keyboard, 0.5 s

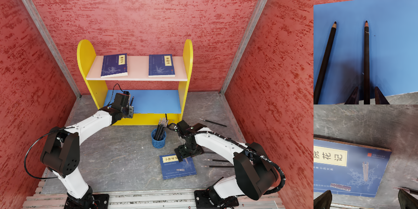R 162 786 320, 1 100 -1, 95 -1 32, 93. L -175 698 570, 9 71 70, 99 0 -13, 23. Camera 855, 0 75 66, 100 0 0

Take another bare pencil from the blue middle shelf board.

R> a1 r1 w1 x70 L> a1 i1 x23
